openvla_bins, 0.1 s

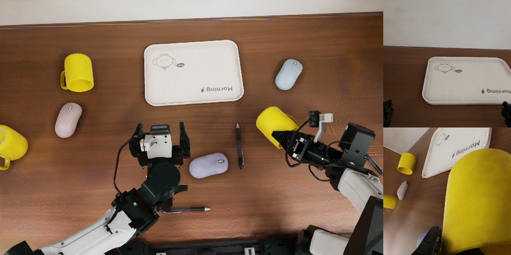R 232 22 838, -74 -40 54, 58 4 82, 9. L -72 -3 762, -2 -86 52, 100 -2 0, 88. Camera 907, -1 -35 -94

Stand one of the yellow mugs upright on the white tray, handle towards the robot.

129 117 127 123 130 132 0 134 127 129 128 129 125 255
